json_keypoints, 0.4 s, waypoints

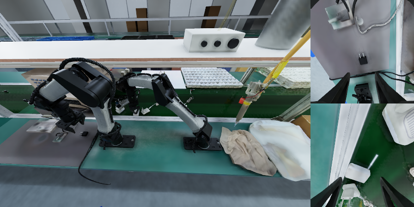R 241 186 30, -4 -1 -100, 92 39 -4, 83. L 39 468 83, 1 11 -99, 97 -25 -2, 56. Camera -252 0 559, 72 4 -69, 4 -100 -2
{"right": {"points": [245.6, 187.4, 150.3, 193.7, 166.0, 32.4, 288.5, 206.4, 28.4]}, "left": {"points": [38.2, 455.1, 202.7, 75.9, 458.9, 82.7, 2.5, 477.7, 84.1]}}

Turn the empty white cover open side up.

{"right": {"points": [240.9, 178.8, 135.9, 190.0, 168.5, 16.1, 289.6, 194.5, 15.7]}, "left": {"points": [38.2, 455.3, 202.6, 75.9, 458.8, 82.6, 2.4, 477.7, 84.1]}}
